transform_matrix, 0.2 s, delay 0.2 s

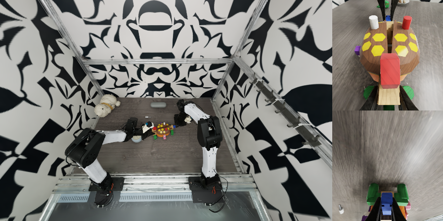R 381 -150 64, -6 26 -96, -96 -27 -1, 13. L 329 38 59, 23 -83 -50, -96 -27 -1, 26. Camera -54 -57 801, 63 -1 -78, -1 -100 1
right matrix: 0.261 -0.964 -0.057 0.381 -0.928 -0.267 0.259 -0.150 -0.265 -0.015 -0.964 0.064; gripper: 0.013
left matrix: 0.128 -0.964 0.234 0.329 -0.481 -0.267 -0.835 0.038 0.867 -0.006 -0.498 0.059; gripper: 0.026

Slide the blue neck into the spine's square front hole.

right matrix: 0.257 -0.965 -0.059 0.379 -0.928 -0.263 0.263 -0.140 -0.269 -0.013 -0.963 0.063; gripper: 0.000
left matrix: 0.129 -0.963 0.235 0.329 -0.481 -0.268 -0.835 0.038 0.867 -0.005 -0.498 0.059; gripper: 0.000
